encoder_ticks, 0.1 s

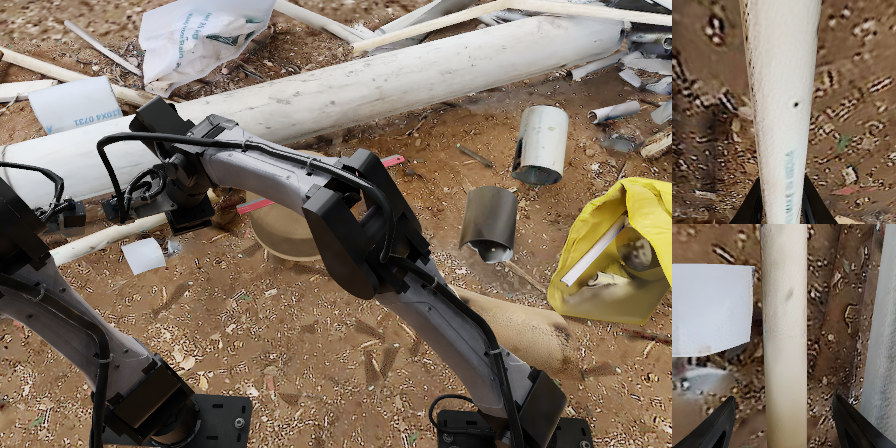R joints 56 148 131 -44 -8 -66, 320 299 27, 14 49 -86, 80 46 39, 68. L joints 52 109 74 -57 -1 111, 203 493 30, -3 -1 -100, -85 -52 3, 25. Camera -125 2 699, 54 3 -84, 6 -100 0
2690,3731,3536,1548,1958,1301,68,2641,3288,2892,1400,2039,3311,25

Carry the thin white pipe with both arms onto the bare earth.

2690,3746,3535,1564,1966,1290,25,2647,3275,2892,1397,2053,3322,4
